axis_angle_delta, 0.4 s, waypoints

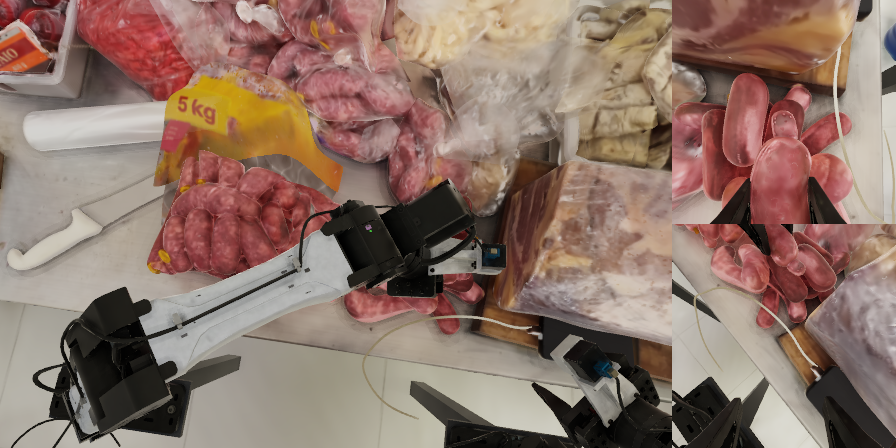R 140 -296 167, 39 44 -81, 76 -65 1, 60. L 261 -139 107, 3 -51 -86, -100 -6 0, 39. Camera 155 -7 777, 22 3 -98, 14 -99 1

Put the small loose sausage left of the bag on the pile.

right position: 0.0 0.0 0.0; rotation: -0.19 0.72 -0.67 0.7; gripper: 6.0
left position: 0.0 0.1 -2.0; rotation: 0.88 0.12 0.46 2.1; gripper: 5.4
